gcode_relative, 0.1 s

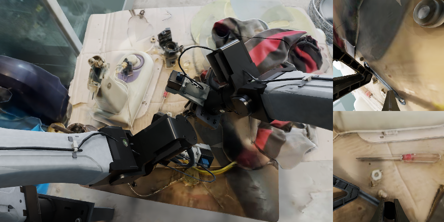R 289 21 17, 8 62 -78, 98 -18 -5, 15. L 238 51 14, 62 -19 -76, -72 25 -65, 0. Camera 53 -3 559, 38 13 -92, 16 -98 -8

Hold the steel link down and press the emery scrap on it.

T1 G91 G1 X0.9 Y1.4 Z2.1 A1.3 B-0.7 C0.3 S10.2
T2 G91 G1 X1.2 Y-1.0 Z2.5 A-0.4 B-1.1 C0.3 S0.0
